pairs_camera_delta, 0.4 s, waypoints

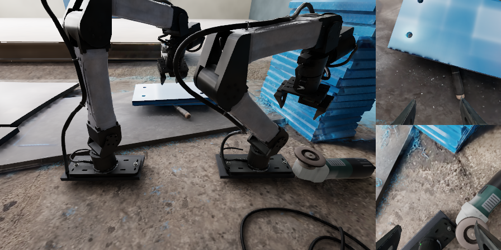R 337 -46 576, 24 63 74, 72 40 -57, 91. L -72 -174 744, -23 46 85, 92 -19 35, 55. Camera 427, 2 -84 -54

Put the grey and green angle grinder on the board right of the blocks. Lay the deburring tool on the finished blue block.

R: position x=+47 y=+45 z=-47 rotation rx=-3.0 ry=+19.6 rz=+18.5 grip=+1 | L: position x=+54 y=+61 z=+49 rotation rx=-3.5 ry=-6.5 rz=-6.5 grip=+1
